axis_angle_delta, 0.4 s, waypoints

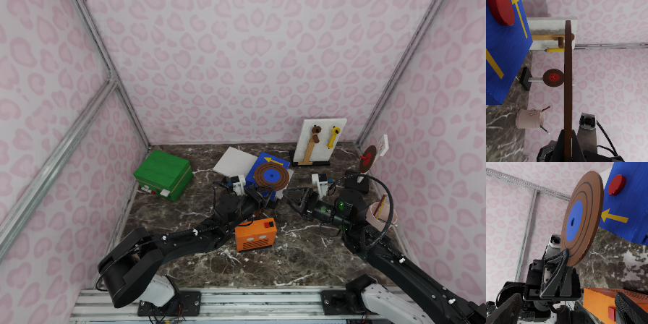R 257 -87 257, 53 83 -18, 15 -30 -94, 91. L 299 -34 248, 65 -76 0, -1 0 100, 3. Camera -111 64 887, 64 -1 -77, -1 -100 0

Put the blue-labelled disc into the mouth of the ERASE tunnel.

right position: 2.6 -1.4 1.4; rotation: 0.76 0.24 -0.60 17.2; gripper: 9.2
left position: 0.0 0.0 0.0; gripper: 0.0
